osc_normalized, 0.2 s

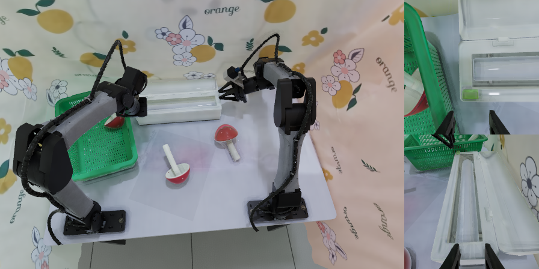R 435 -157 104, 0 92 -39, 100 -2 -3, 29. L 372 170 117, 41 7 -91, 0 -100 -8, 39. Camera -129 -44 868, 46 -3 -89, -7 -100 0

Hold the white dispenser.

[-0.001, 0.000, -0.047, 0.000, 0.000, 0.000, 0.41, 0.027, -0.001, -0.041, 0.000, 0.000, 0.000, 0.19]
